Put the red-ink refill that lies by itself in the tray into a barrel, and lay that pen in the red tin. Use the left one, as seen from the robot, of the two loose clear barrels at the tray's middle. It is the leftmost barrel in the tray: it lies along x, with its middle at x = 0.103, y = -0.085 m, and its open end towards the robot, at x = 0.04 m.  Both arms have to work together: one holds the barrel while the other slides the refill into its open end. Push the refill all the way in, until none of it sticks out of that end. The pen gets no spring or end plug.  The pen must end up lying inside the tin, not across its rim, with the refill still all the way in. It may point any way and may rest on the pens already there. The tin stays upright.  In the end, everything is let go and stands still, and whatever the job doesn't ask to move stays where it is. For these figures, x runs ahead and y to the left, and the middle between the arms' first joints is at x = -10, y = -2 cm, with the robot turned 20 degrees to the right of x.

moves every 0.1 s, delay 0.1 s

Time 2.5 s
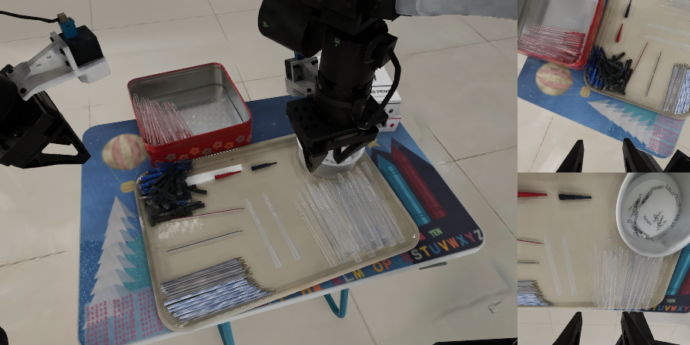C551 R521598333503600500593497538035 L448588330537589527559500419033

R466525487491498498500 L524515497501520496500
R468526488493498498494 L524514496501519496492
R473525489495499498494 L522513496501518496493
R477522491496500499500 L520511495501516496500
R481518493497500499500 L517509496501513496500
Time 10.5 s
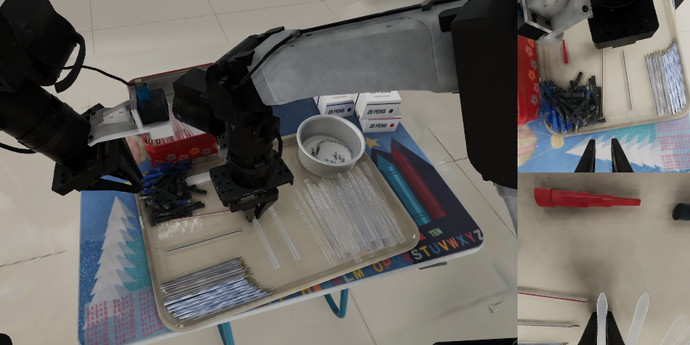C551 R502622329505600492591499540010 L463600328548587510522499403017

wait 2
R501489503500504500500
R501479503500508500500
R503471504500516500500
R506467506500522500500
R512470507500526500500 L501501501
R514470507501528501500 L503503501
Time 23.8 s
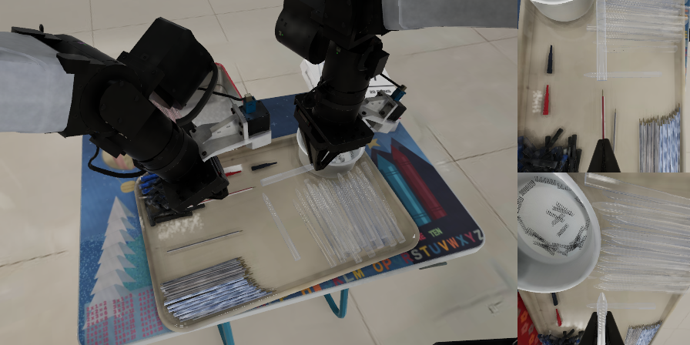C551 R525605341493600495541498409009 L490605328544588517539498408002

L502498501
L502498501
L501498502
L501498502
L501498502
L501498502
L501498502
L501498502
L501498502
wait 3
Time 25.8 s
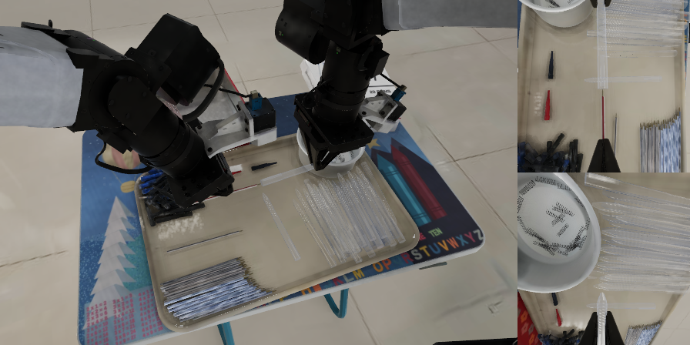C551 R525605341493600495541498409009 L492604330544588517539499408002

L502500500
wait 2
L505501501501500499500
L510501504
L514502505501499498500
L514501506501499498500
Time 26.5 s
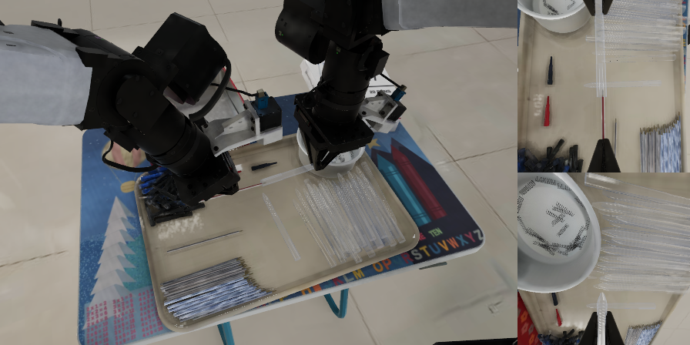C551 R525605341493600495541498409009 L495605330545588517537499407002

L512500506501498498500
L508500504
L507500504501498498500
L507500504
L509501505502499498500
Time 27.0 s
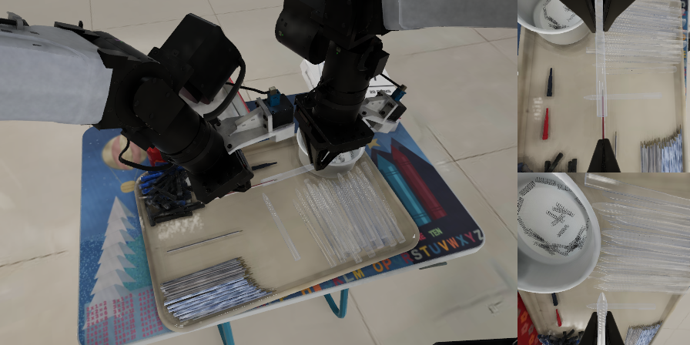C551 R525605341494600495541498409009 L498605332547586518538498408002

L509501505
L506500504
L504500502
L502500501
hold
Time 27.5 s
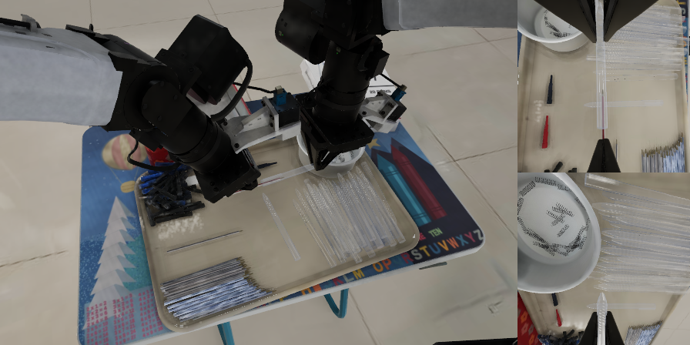C551 R525605341494600495541498409009 L500605332548586519538499408002

hold
hold
L500500501500499500513
L500500501500499500513
L500500501500499500509
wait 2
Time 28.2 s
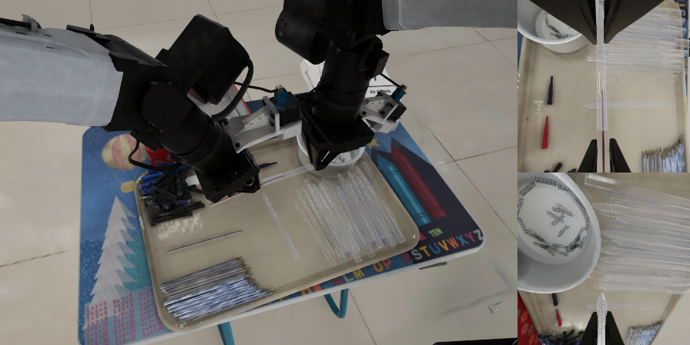C551 R525605341494600495541498409009 L500605333548586519539499408013

hold
L489500496501497500500
L477500491502496499500
L464501484502494499500
L457498481503492498500
L464496486503493498500
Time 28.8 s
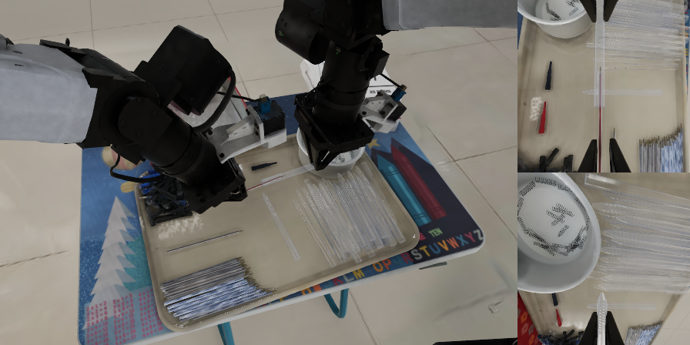C551 R525605341494600495541498409009 L492606328547585522543500410013

L468502488501493499496
L472507489499494501500
L472512487497495502500
L480509489498497501500
L485512491496498502495
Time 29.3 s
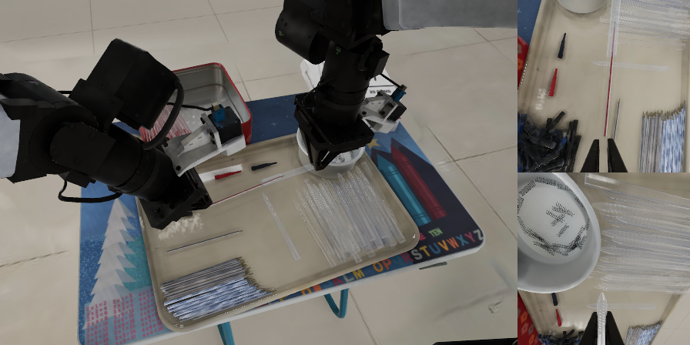C551 R525605341493600495541498409009 L482606325546584527550500414007

L490515492495499503495
L491517492494499503495
L491518491494499504500
L494514493495500503500
L498510495496501502500
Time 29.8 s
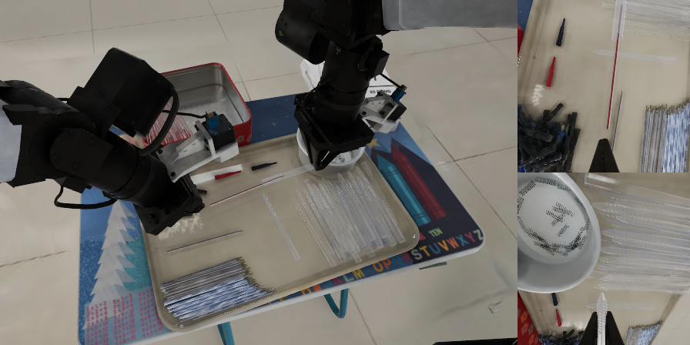C551 R525605341493600495541498409009 L481609325544586525551499414000

L501508497496501502507
L504505499497502502500
L503501500
L502499499
L499499497
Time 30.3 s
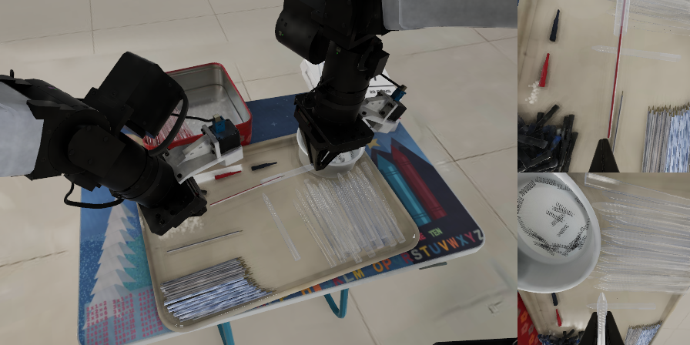C551 R525605341493600495541498409009 L482611325543588522550497414000

L499500497
L499500497
L499500497
L499500497
L499500497
L499500497
L499500497
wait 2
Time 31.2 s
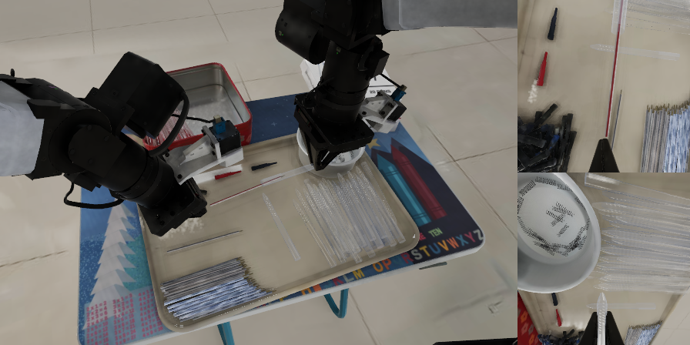C551 R525605341493600495541498409009 L482612325542588521550497414000

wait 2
L503498501
L507498502500502499500
L511497504501503499500
L512498506500503499500
L514499506500503500500
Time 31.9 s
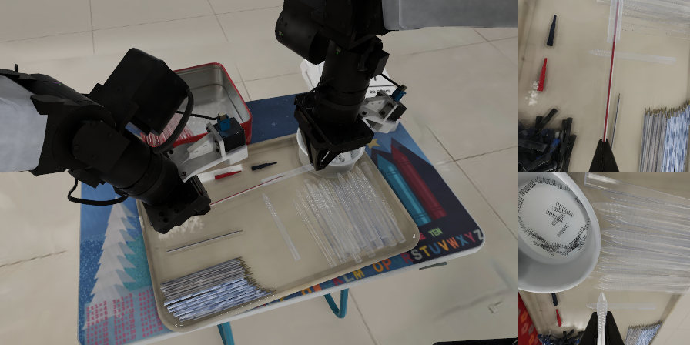C551 R525605341493600495541498409009 L484610325543588521548497413000

L516499507500504500500
L519498508500504500500
L519499508500504500500
L519500508500504500500
L518500508500503500500
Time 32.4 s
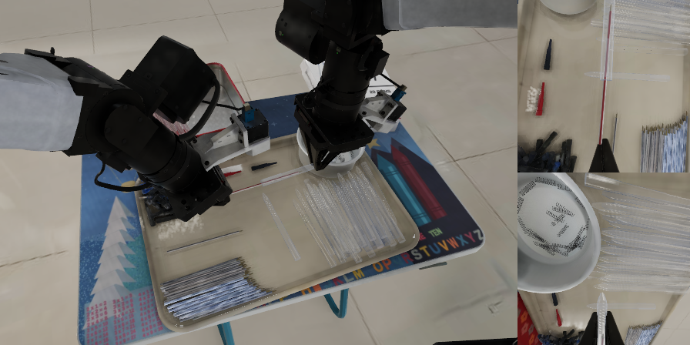C551 R525605341493600495541498409009 L492609329544588519544497410000

L518500509500503500500
L516500508
L513501507500502500500
L510502505
L509503504500502500500
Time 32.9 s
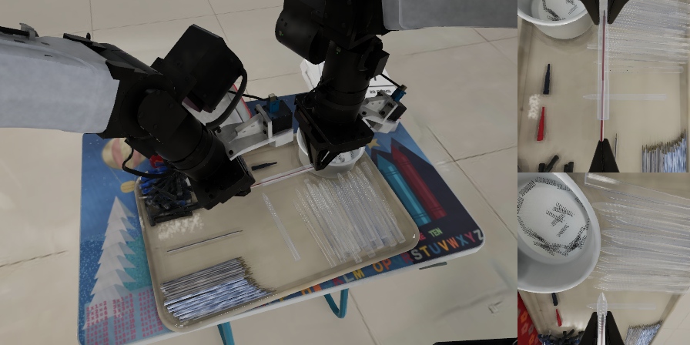C551 R525605341493600495540498409009 L498608332546587518541498409000

L509503504
L506503503
L507503504
L507502504
L506503503
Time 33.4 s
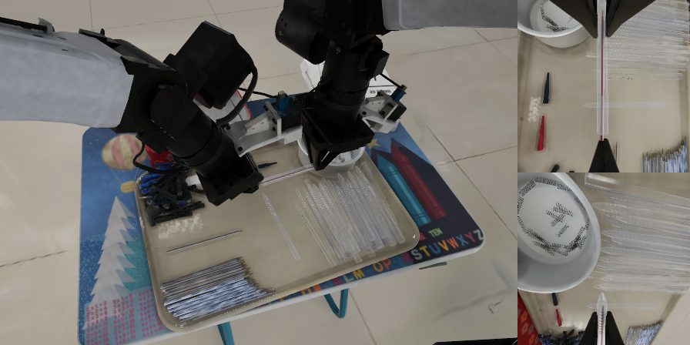C551 R525605341493600495540498409009 L501607333546587518539498408000

L504503502
L501504502
L501504502
L501504502
L501504502
L502503502
L501503502
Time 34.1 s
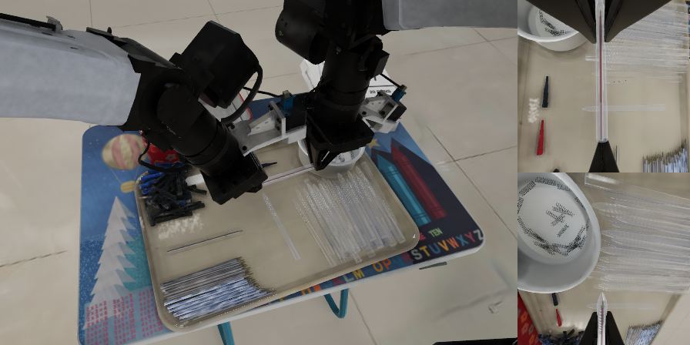C551 R525605341493600495540498409009 L502608333546587517539498408000

L501501502
L501500502
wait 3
L501499501
L501499501
L501499501
L501499501
L501499501
L492498497
L483497494
L470494487500501499514
L460491481500501499506
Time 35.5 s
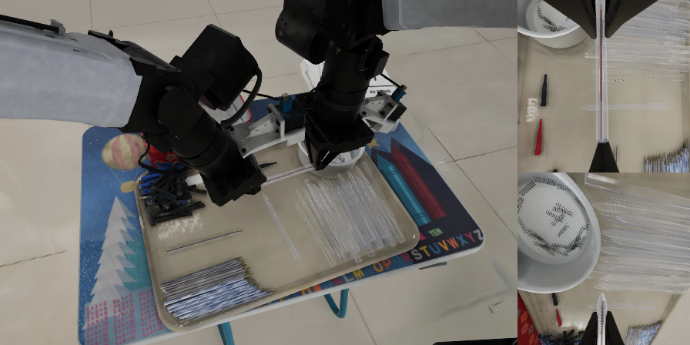C551 R525605341493600495540498409009 L499609332545587518540498408004

L461489480
R494497505499499506500 L462488476499503500500
R487494511499499511500 L461489473497504501507
R484492514499499514500 L462490472496504501507
R479490518500498517500 L461489471496504501512
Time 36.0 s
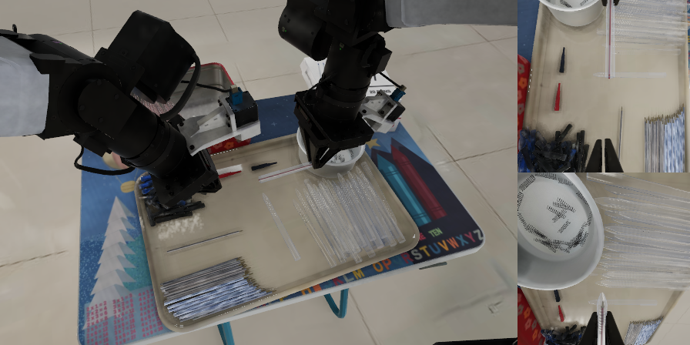C551 R523603343486599494540500408009 L484601329546586522542501409009

R476490518499497519500 L460489468495504501509
R475492517499496518500 L462491468494504501505
R474492519498496519500 L462491466494505501509
R473495519498495520500 L463492465494505501508
R474499517497495518500 L466492466494505500505
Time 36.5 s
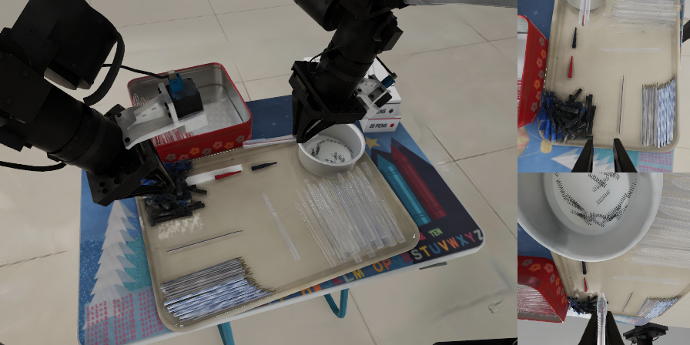C551 R516597350464593494540510409009 L469594324545586523543502410024

R470498521498495520500 L469491467494506499506
R463496526499495523500 L472490468494506499506
R469497522499496519500 L482491473495506499500
R468502525503498511500 L493493478496507498500
R466507527507500504500 L501497482497506497500
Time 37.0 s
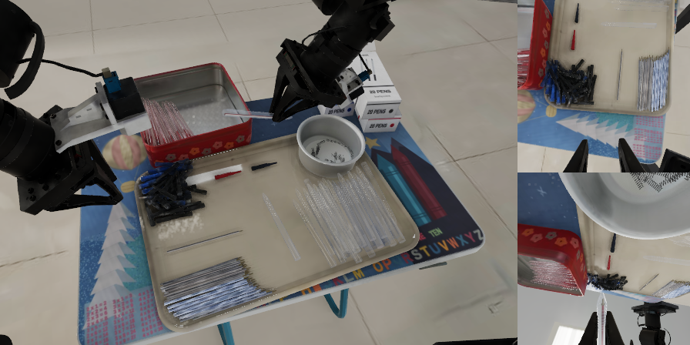C551 R508595357446584492539517410009 L458591318544587521542501409030

R464509531510501501500 L503499485497505497500
R462516531512503494500 L503498488497503497500
R462520532514505489500 L502498489498502497500
R471520528512505489500 L502498490498502497500
R476522527512506488500 L503498490498502497500
